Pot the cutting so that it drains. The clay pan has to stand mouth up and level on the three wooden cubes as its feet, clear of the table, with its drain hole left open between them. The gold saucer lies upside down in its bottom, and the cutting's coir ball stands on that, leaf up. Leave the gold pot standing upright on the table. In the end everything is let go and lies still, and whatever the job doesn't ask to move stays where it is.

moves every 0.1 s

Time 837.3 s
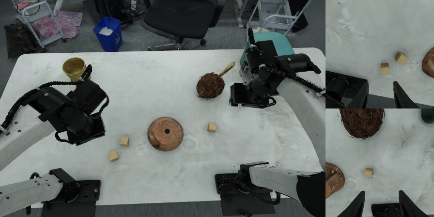C562 R560642329496598518600505492055 L440650304500599512593495536039

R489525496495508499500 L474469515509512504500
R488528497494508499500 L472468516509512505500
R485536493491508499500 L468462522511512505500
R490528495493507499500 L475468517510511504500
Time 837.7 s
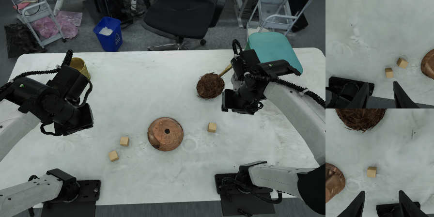C562 R555651327497599511599505487055 L433643310500598519595495530039

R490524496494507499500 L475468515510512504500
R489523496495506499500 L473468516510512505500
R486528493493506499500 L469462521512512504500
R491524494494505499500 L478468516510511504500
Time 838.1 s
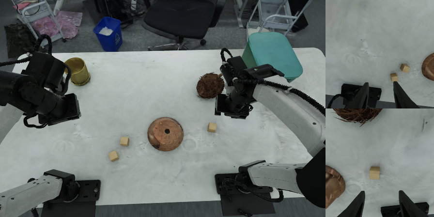C562 R552657325497600506599504483055 L424635316498596527597495524039

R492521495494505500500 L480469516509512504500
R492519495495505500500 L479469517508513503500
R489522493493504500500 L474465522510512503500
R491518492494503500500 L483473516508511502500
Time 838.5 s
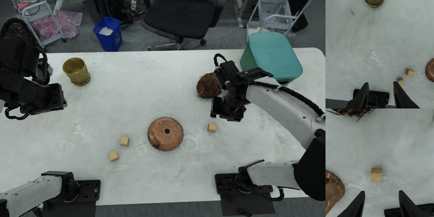C562 R550662325498600503598502480055 L416627320496594533598498518039

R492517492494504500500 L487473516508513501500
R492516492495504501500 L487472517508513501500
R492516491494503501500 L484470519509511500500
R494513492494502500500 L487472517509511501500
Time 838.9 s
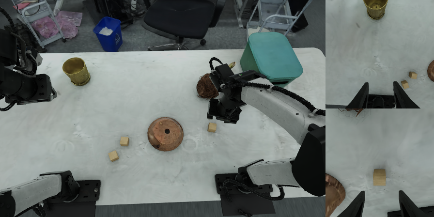C562 R548666325498600502597503478055 L410621325497592539599498511039

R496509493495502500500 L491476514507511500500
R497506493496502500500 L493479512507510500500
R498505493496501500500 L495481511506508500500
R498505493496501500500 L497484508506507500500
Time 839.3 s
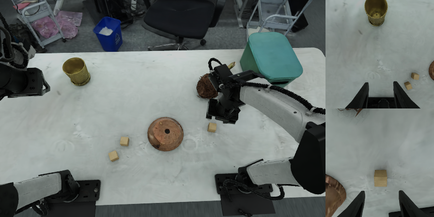C562 R547666325497600501597503477055 L406617328499591541600499506039

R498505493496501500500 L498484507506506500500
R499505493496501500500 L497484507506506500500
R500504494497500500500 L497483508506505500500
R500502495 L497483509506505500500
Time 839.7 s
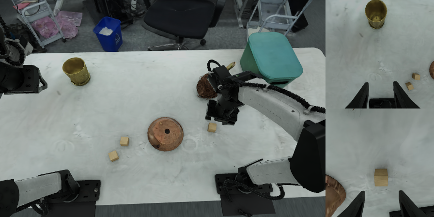C562 R547668324497600499597503476055 L405615329499590543600499503039

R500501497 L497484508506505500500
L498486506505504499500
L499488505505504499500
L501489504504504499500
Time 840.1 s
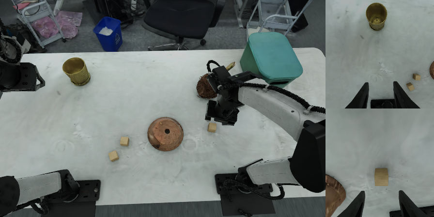C562 R547668324497600499597503476055 L404614330500590544600499502039

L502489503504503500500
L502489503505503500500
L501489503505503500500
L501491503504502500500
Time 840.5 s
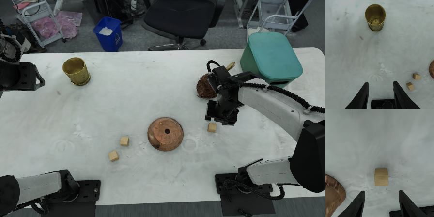C562 R547668323497600499597503476055 L404613331501589545600499500039

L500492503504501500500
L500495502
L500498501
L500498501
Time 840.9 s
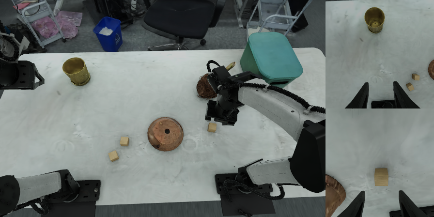C562 R547668323497600498597502476055 L404612331502589546600498499039

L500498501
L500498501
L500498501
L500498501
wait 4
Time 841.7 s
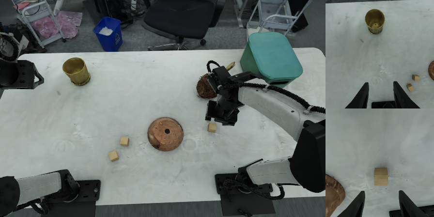C562 R547668323497600498597502476055 L404612331502588548600499499039

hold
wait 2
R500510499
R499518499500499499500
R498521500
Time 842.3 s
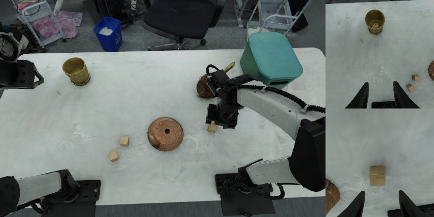C562 R548671320499600493597499477055 L404612331501588548600499499039

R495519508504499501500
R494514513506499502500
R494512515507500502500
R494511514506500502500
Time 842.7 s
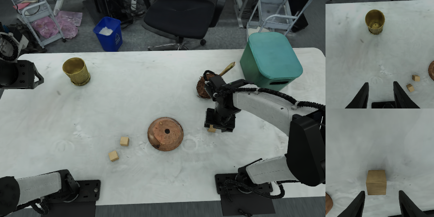C562 R548676319500600492597499477055 L404612331501588548600499499039

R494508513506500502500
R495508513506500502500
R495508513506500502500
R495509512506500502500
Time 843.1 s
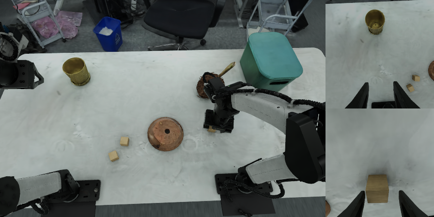C562 R547679319499600493597499478055 L404612331501588548600499499039

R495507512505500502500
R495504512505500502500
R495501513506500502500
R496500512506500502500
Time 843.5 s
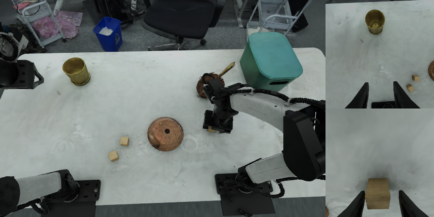C562 R547681320499600493597499478055 L404611331501588548600499499039

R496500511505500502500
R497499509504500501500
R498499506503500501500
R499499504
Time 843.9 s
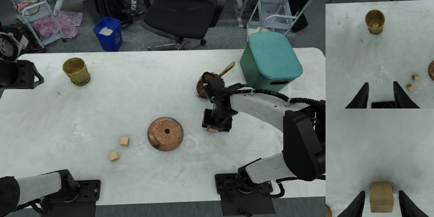C562 R546681322498600497597501478055 L404611331501588548600499499039

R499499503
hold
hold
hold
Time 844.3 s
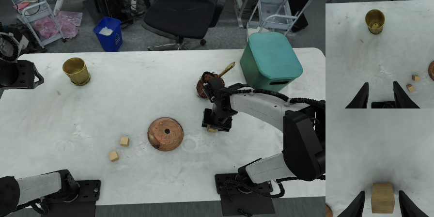C562 R546681322498600497597502478055 L404612331501588548600499499039

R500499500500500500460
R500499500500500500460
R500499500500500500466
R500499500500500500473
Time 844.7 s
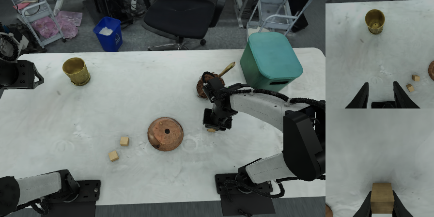C562 R546681322498600497597502478028 L404612331502588548600499499039

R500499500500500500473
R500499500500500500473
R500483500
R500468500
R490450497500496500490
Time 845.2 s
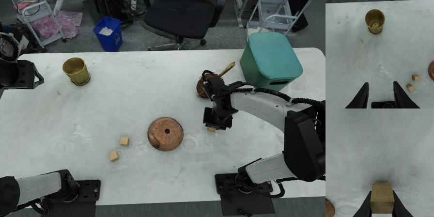C562 R546677323498600497598502478028 L404612331502588548600499499039

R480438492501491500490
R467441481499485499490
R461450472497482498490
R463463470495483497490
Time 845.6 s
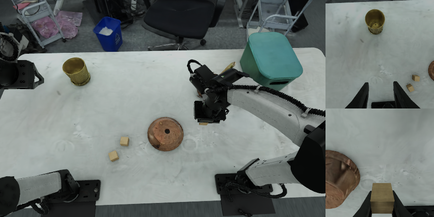C562 R532660320495600501600505498028 L404612331502588548600499499039

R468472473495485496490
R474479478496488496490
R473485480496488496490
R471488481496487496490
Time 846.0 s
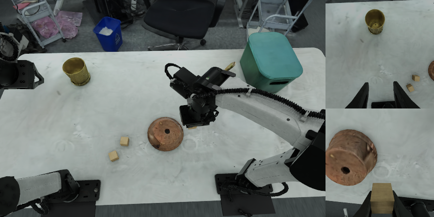C562 R520653314496600499598504517028 L404612331502588548600499499039

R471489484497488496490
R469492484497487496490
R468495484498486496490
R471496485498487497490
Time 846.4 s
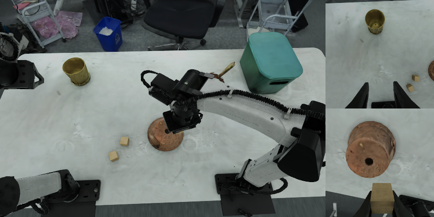C562 R508651308497600498594504533028 L404612331502588548600499499039

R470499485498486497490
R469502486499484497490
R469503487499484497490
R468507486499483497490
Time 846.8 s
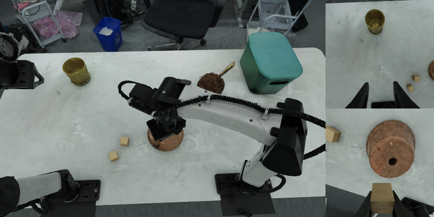C562 R496652303498600497588503547029 L404612331502588548600499499039

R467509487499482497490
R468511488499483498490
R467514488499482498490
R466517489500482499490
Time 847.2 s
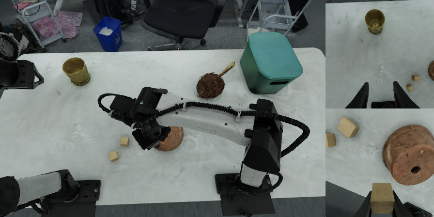C562 R486656298500600496579502561029 L404612331502588548600499499039

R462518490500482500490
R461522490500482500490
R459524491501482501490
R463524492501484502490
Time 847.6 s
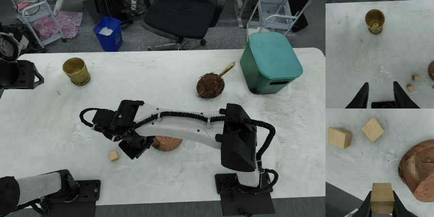C562 R476663293503600496568501573029 L404612331501588548600499499039

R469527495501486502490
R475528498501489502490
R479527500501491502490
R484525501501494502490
